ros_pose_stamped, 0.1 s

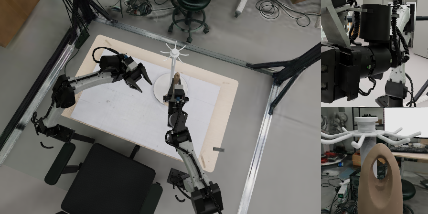R 381 -172 356, 94 30 14, 30 -95 -2, 23. L 315 -57 352, -50 -85 16, -86 51 1, 49. Camera 60 -213 1093, 25 8 -96, 35 -94 1
right_pose: {position: {x: 0.3807, y: -0.1723, z: 0.3561}, orientation: {x: -0.650, y: -0.094, z: -0.745, w: 0.122}}
right_gripper: {position: 0.0227}
left_pose: {position: {x: 0.3153, y: -0.0575, z: 0.3516}, orientation: {x: 0.325, y: -0.561, z: 0.375, w: 0.662}}
left_gripper: {position: 0.0491}

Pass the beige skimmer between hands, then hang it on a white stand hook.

right_pose: {position: {x: 0.3906, y: -0.1645, z: 0.3634}, orientation: {x: -0.654, y: -0.085, z: -0.745, w: 0.102}}
right_gripper: {position: 0.0000}
left_pose: {position: {x: 0.3155, y: -0.0574, z: 0.3512}, orientation: {x: 0.326, y: -0.561, z: 0.375, w: 0.662}}
left_gripper: {position: 0.0495}
